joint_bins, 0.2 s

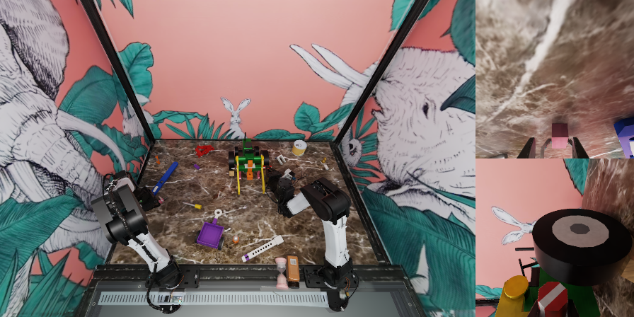R joints 29 123 44 74 12 92, 465 -95 90, 96 27 -8, -8 0 -100, 18. L joints 35 105 65 -47 20 -97, 303 444 27, 24 -25 -94, 75 66 1, 28. Camera -118 71 880, 63 -2 -77, 0 -100 2

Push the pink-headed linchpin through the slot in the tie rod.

128 128 128 128 128 128 0 127 130 126 132 128 127 79
